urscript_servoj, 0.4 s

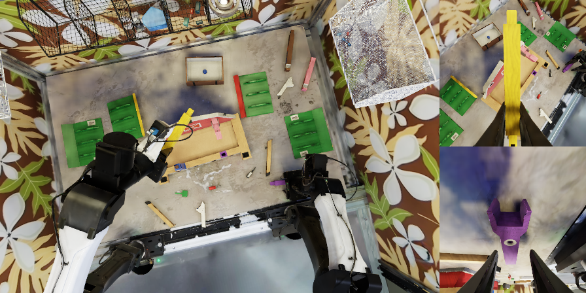R joints -20 62 25 -56 -15 76, 120 -297 23, 1 26 -97, -100 10 2, 48. L joints -32 91 97 -62 13 11, 320 63 279, 35 -48 -81, -74 -67 8, 20. Camera 248 -70 867, 8 -2 -100, -21 -98 0
servoj([-0.3418, 1.0792, 0.4293, -0.9784, -0.2557, 1.3330]) # right
rq_move(124) # right
servoj([-0.5500, 1.5918, 1.6976, -1.0816, 0.2345, 0.1902]) # left
rq_move(201) # left

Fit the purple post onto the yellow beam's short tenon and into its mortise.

servoj([-0.3239, 1.0959, 0.4040, -0.9129, -0.2621, 1.3593]) # right
rq_move(123) # right
rq_move(255) # left
